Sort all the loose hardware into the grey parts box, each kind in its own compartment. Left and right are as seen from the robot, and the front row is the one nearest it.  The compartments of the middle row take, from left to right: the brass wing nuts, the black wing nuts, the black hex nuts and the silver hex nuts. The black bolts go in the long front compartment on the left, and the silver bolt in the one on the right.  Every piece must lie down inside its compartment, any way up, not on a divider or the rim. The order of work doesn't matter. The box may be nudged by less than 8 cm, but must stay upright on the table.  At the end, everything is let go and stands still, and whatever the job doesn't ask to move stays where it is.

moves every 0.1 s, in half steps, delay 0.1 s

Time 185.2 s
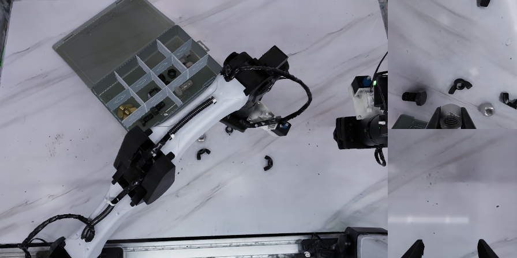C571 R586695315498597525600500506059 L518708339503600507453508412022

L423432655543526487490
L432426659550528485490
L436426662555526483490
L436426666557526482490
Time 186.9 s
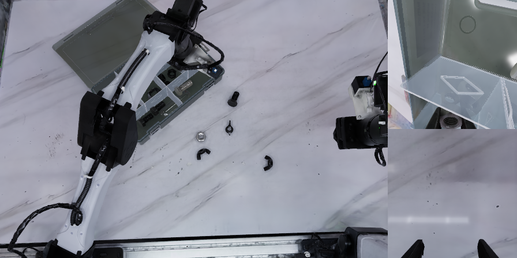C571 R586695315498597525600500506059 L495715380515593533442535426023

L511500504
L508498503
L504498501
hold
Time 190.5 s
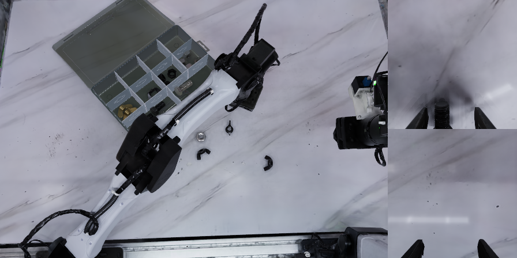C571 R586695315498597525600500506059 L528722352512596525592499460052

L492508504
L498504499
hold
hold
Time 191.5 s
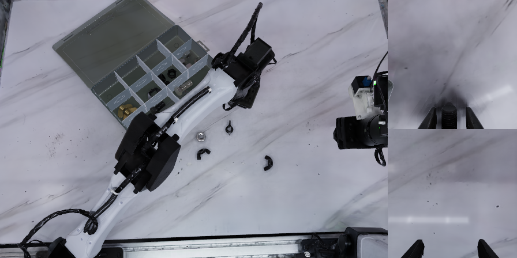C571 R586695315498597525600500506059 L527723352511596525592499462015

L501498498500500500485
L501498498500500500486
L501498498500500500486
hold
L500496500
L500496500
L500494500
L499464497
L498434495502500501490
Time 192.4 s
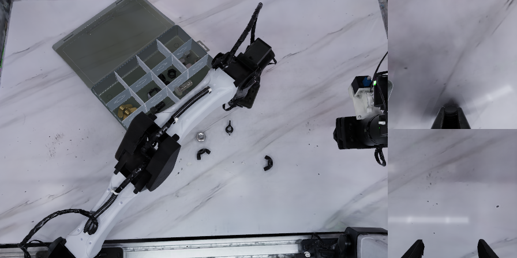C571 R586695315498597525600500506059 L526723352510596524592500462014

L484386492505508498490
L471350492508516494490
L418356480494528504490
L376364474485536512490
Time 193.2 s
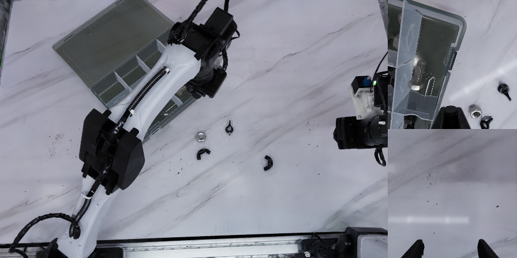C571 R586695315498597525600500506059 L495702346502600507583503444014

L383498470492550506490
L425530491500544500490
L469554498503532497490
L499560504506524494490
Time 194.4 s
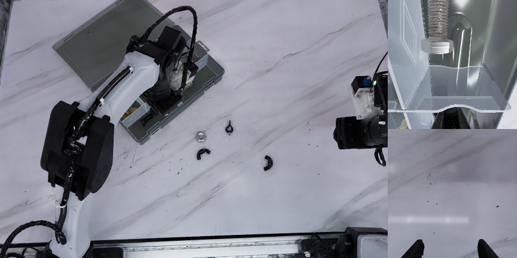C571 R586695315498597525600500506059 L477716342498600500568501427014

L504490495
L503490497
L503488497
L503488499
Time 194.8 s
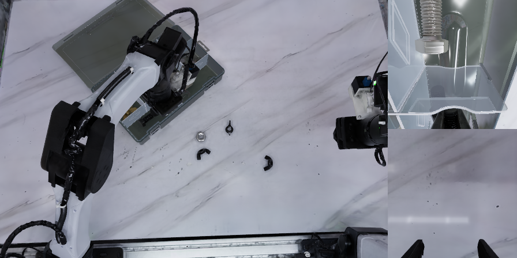C571 R586695315498597525600500506059 L478717341499600499567500426014

L502488501
L500492500
hold
hold
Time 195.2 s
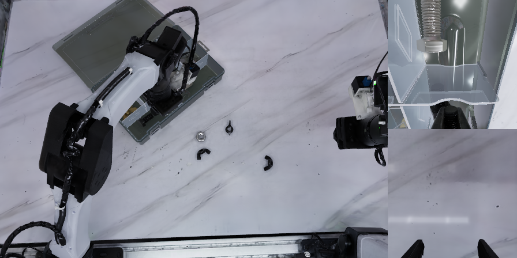C571 R586695315498597525600500506059 L478715341499600501567501425014

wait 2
L500502500500498500514
L500500500500498500506
L500500500500500500505
hold
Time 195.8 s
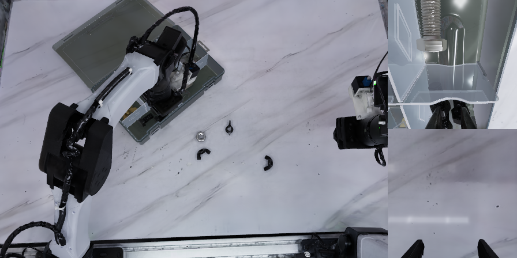C571 R586695315498597525600500506059 L478715341499600501567501425021

hold
hold
hold
L500468500
L500436500
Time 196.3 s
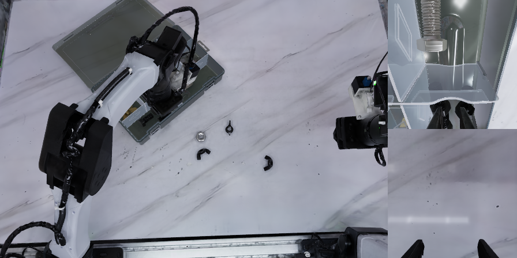C571 R586695315498597525600500506059 L478715341499600500567501425021

L507384498501492498500
L516344497503484497500
L554384460501472498529
L589444421496462501529
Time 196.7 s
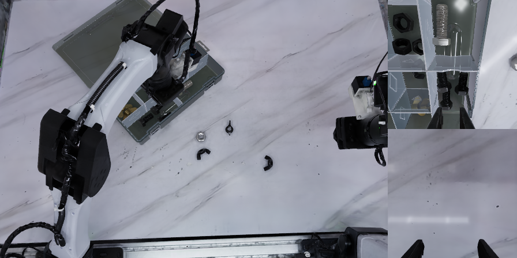C571 R586695315498597525600500506059 L484694341502600505571502430041

L614530402492454499516
L624582418495448496500
L591618451498446495500
L568626486505448493500
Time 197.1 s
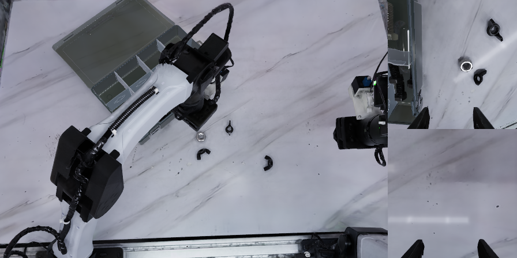C571 R586695315498597525600500506059 L500702323500600499580499440049

L537620511506460496500
L519614517503472497500
L508596513500484500500
L499578508499490504500
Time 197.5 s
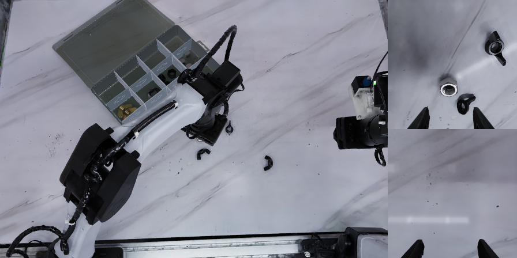C571 R586695315498597525600500506059 L503717322501600500588499453049

L500556506499492504500
L500542506499494504500
L498536506499496504500
L497534503496496505500
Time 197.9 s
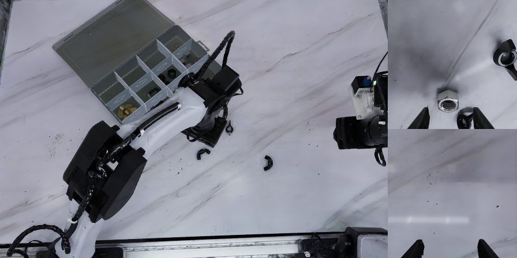C571 R586695315498597525600500506059 L504719323502600501589499454049

L495534502496498505500
L493534502495498507500
L496528501496498505500
L497516503
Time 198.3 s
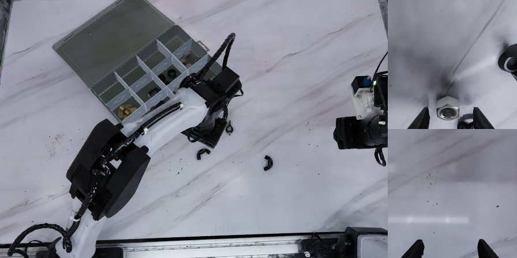C571 R586695315498597525600500506059 L503723323500600499589499455049

L499502504
L501498504
hold
hold
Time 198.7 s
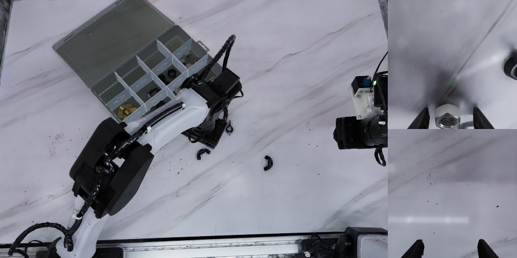C571 R586695315498597525600500506059 L503724323500600499589499455049

hold
L499498502502500501460
L499498502502500501460
L499498502502500501477
L499498502500500500487
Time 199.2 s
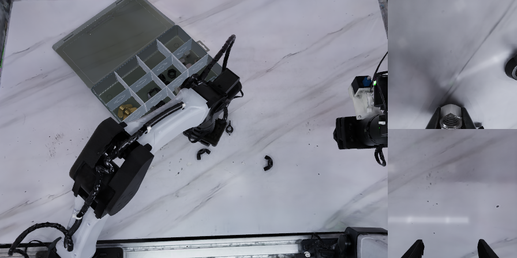C571 R586695315498597525600500506059 L503724323500600500589500455022

L500498500500500500486
L500498500500500500486
hold
L500496500
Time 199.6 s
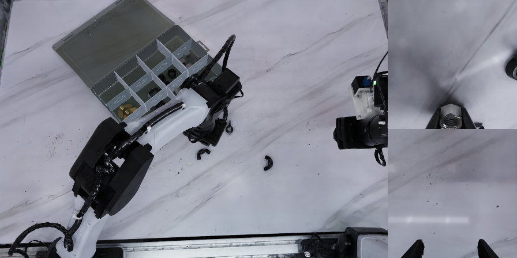C571 R586695315498597525600500506059 L503724323500600500589500455022

L500462500
L500428500
L499382527505482493490
L495348551509466486490
L486360597514442479490
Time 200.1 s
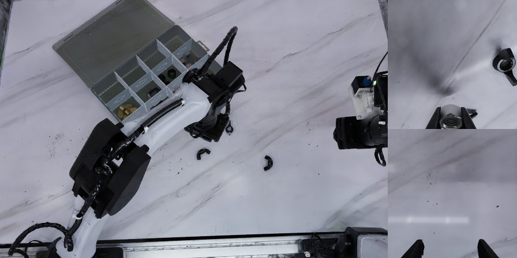C571 R586695315498597525600500506059 L505713327501600502592499460023

L472384630515426474490
L467422650514414471490
L470462655510408470490
L478492655515410463490
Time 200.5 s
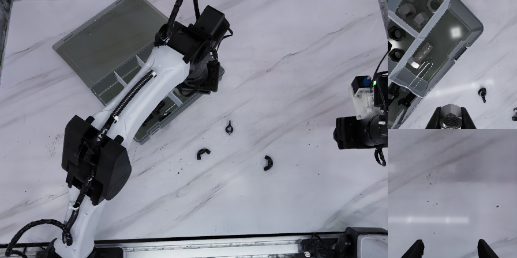C571 R586695315498597525600500506059 L500695353512597519599488499023

L484496657521412457490
L493524637522424461490
L506552629523434464490
L514576581510456478490
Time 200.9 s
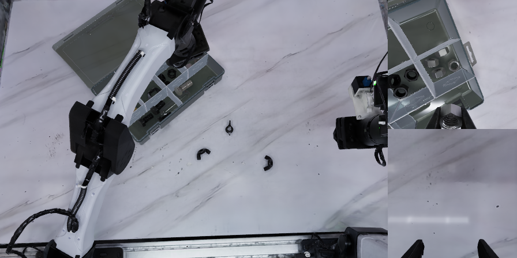C571 R586695315498597525600500506059 L496700373516593532589472537023

L516586546502472488490
L513572517498486495490
L513548506501492496490
L510524508505496498490
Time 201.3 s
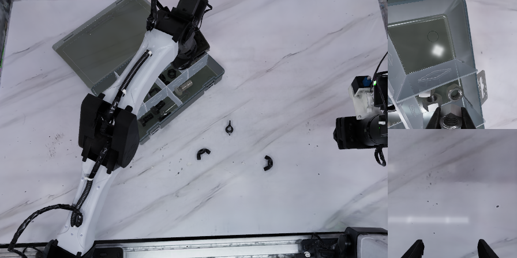C571 R586695315498597525600500506059 L497713376515594531583471548023

L509510510507498498490
L507496509507500498490
L506494508505502498490
L506492508
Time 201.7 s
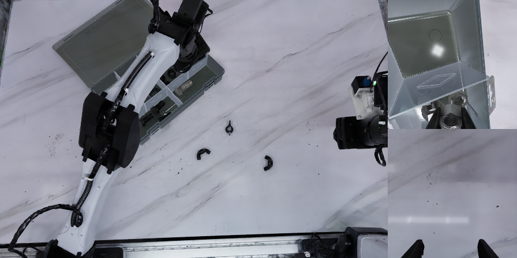C571 R586695315498597525600500506059 L497715376515594532582470549023

L506492506
L506492506
L504494506
L503494503
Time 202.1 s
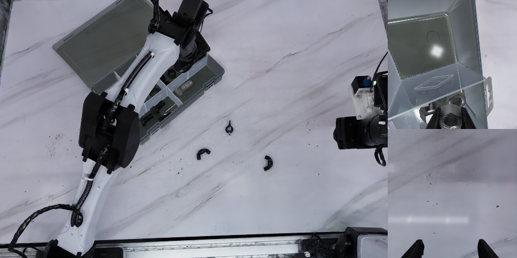C571 R586695315498597525600500506059 L498715377516593533582469548023

L502496501
L503496499
L503496499
L503494499
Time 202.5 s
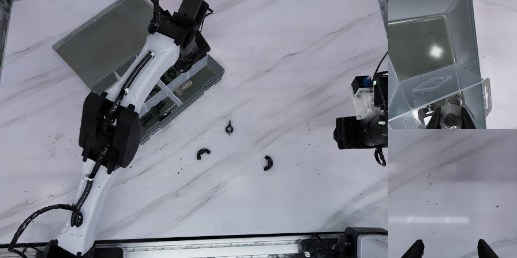C571 R586695315498597525600500506059 L498715377516593533582469548023

L502494501
L502494501
L503494499
L503494499
L502494501
L502494501500500500514
L500494500500500500506
L500494500
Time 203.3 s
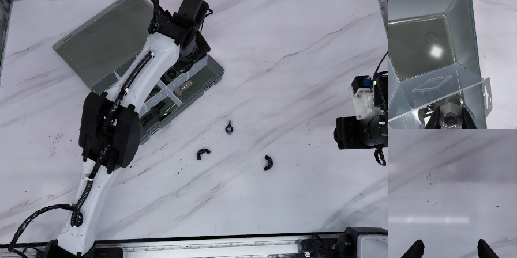C571 R586695315498597525600500506059 L498715377516593533582469547030

hold
hold
hold
hold
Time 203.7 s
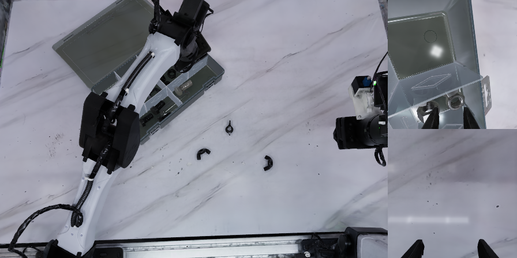C571 R586695315498597525600500506059 L498715377516593533582469548028

L499466502504500499500
L499434502505500498500
L512402479504504499500
L523378453506510500500
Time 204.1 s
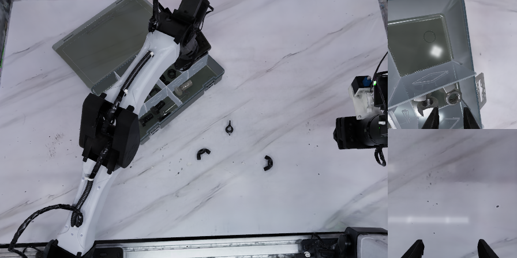C571 R586695315498597525600500506059 L499706377517592535582467546028

L544420399490526511517
L561462360478538520517
L567514337466548531510
L563548329460552537500
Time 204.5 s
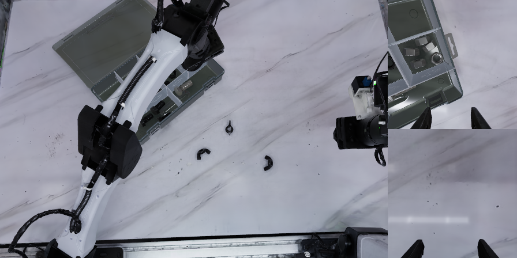C571 R586695315498597525600500506059 L510696361518594528590473533045

L551562334460552537500
L546568342462550536500
L539600376471542530500
L531630403474536527500
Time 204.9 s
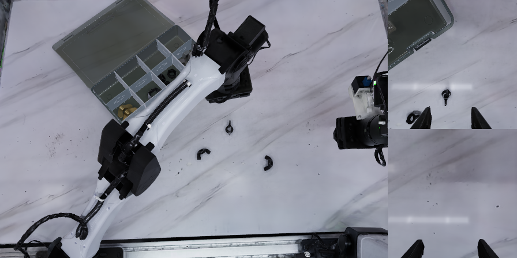C571 R586695315498597525600500506059 L522699337510599511599489509045

L510646442479522523500
L498634476487510513500
L486612493490502509500
L483590494490500509500
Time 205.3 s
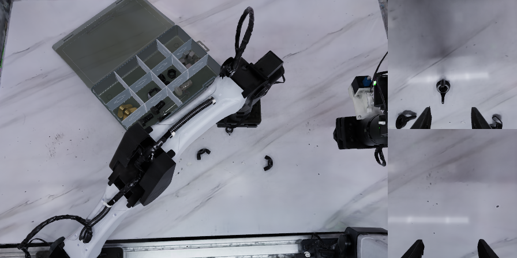C571 R586695315498597525600500506059 L523716328503600503600498499045

L486564497494500506500
L485554495491498507500
L482552492490498509500
L482546492490498509500
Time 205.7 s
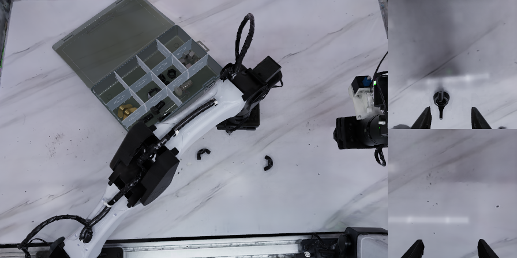C571 R586695315498597525600500506059 L524718329504600504600496498045

L480546491490498509500
L480546491490498509500
L482542492490498509500
L486530493494498506500
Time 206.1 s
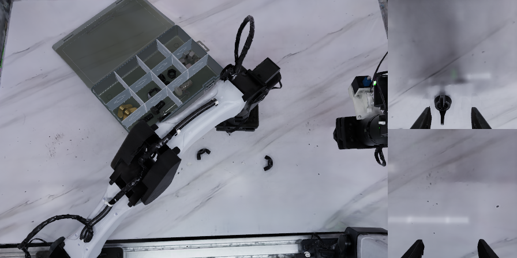C571 R586695315498597525600500506059 L523722329501600502600499498045

L491514495
L497500497
L499498497
L499498497
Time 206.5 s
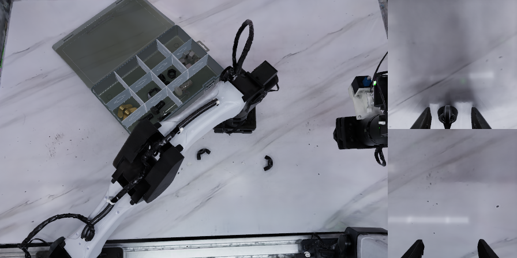C571 R586695315498597525600500506059 L522724329500600500600500499045

L499498497
hold
hold
hold
hold
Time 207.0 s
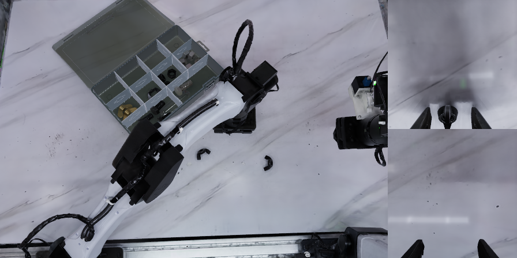C571 R586695315498597525600500506059 L522724329500600501600500499045

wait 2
L499498497497500501461
L499498497497500501461
L502498501500500500480
L501498503500500500487
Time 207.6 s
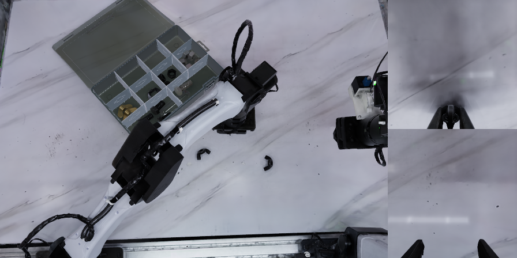C571 R586695315498597525600500506059 L522724328500600499600500499020

L503498503501500498487
L503498503501500498487
L503496503
L503496503
L503460503
L503422503
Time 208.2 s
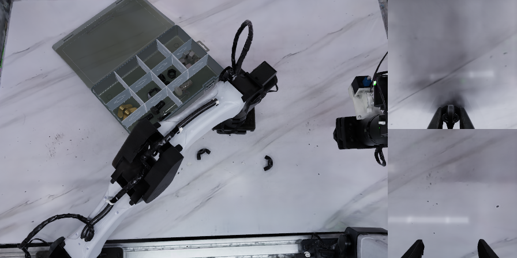C571 R586695315498597525600500506059 L522722328500600499600500499020

L483376513505514498490
L458352517505530498490
L395388534501550504490
L351412552497566508490
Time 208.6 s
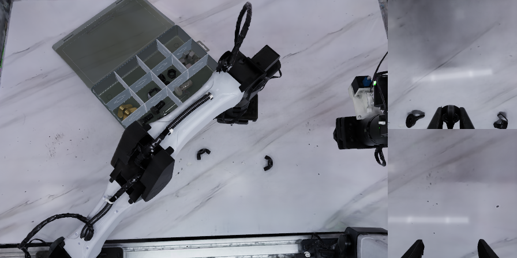C571 R586695315498597525600500506059 L518708332502600501599499489020

L325436564500578506490
L323454570501588503490
L331466566504594501490
L344468571507596498490
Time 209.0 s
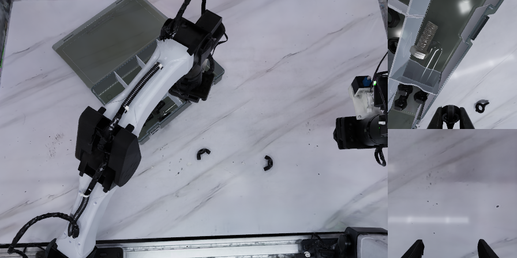C571 R586695315498597525600500506059 L485703345499600496589499455020

L375488561510584497490
L404508551510570497490
L452518530509552499490
L489518519511536498490
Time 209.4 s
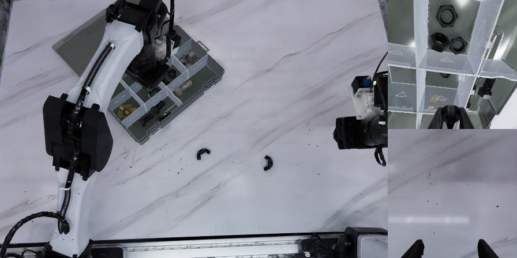C571 R586695315498597525600500506059 L468706352499600495575497434020

L509506511511524498490
L511496510511516498490
L511480512513510498490
L511478510513508498490
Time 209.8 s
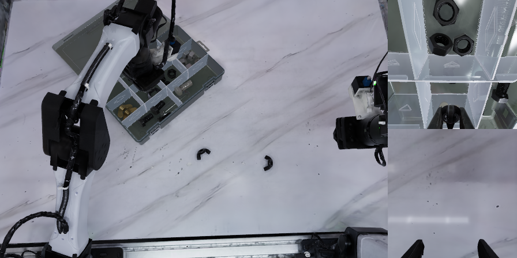C571 R586695315498597525600500506059 L468710353499600496570497428020

L509478505511506499490
L509476505509506499490
L507502511513504498490
L502536518516502497490
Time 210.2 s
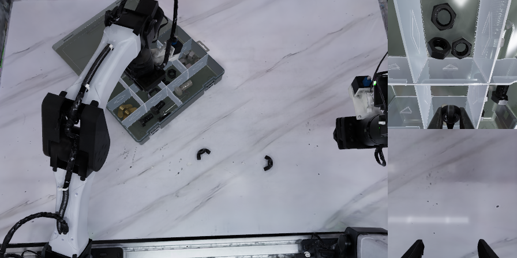C571 R586695315498597525600500506059 L469709353500600499568499427020

L493554502507500498490
L486556493502500501490
L488532498
L494510506
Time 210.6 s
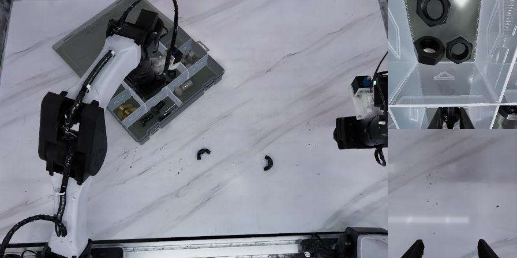C571 R586695315498597525600500506059 L467718350499600497567498426020

L497492514507500498490
L498490512
L495492507
L495496507
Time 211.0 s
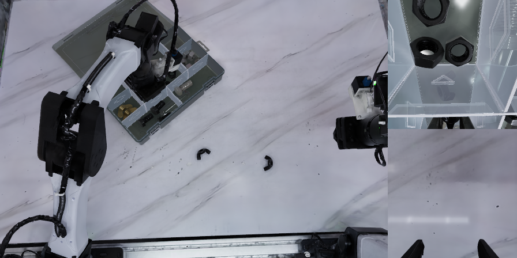C571 R586695315498597525600500506059 L468718351500600499567499426020

L496496505
L496496505
L496496505
L497498503
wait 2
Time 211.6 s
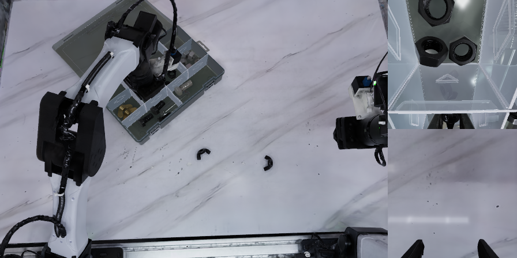C571 R586695315498597525600500506059 L467717351500600500567500426020

hold
hold
L502498501500500500514
L500498500500500500506
hold
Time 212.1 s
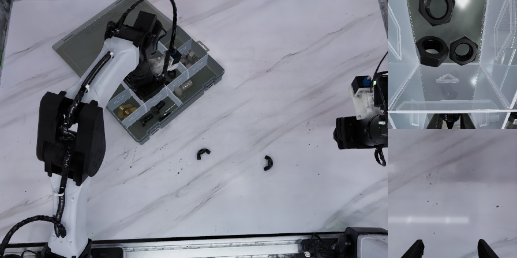C571 R586695315498597525600500506059 L467717351500600500567500426029

hold
hold
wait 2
L500464500
L500430500
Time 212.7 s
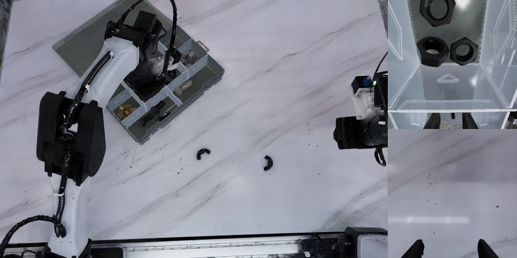C571 R586695315498597525600500506059 L467717352500600500567500426026

L511386487
L521360465497504501500
L557404414493508502525
L591458373488512504525
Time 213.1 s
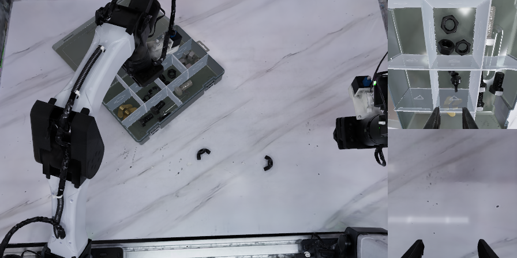C571 R586695315498597525600500506059 L470695353502600508566504425037

L617518346483514505514
L624550350483512505500
L624568376492508499500
L629568396502504494500
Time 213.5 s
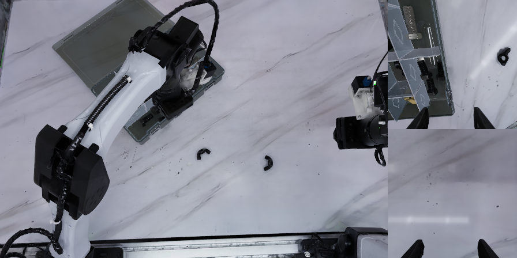C571 R586695315498597525600500506059 L490697327499600500555501417050

L608592419505502493500
L591614434505500493500
L549622462
L522618486499492497500
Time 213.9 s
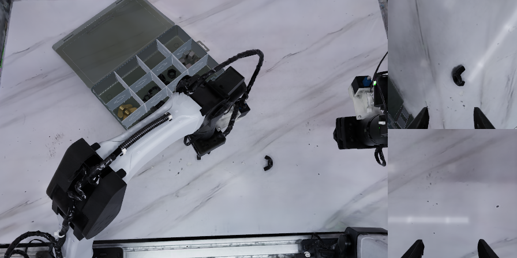C571 R586695315498597525600500506059 L504711314501600503550502414050

L505600498496492501500
L498590493492494504500
L491574489491496507500
L490560486491496507500
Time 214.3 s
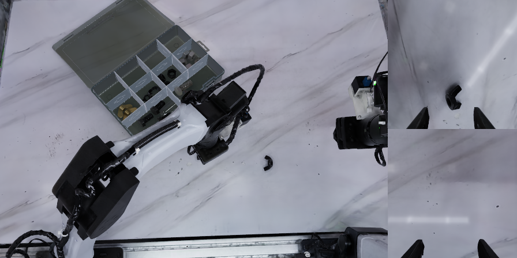C571 R586695315498597525600500506059 L505717314502600504552502414050

L492550487492496506500
L491548484489496507500
L487548483489496507500
L487548483489496509500
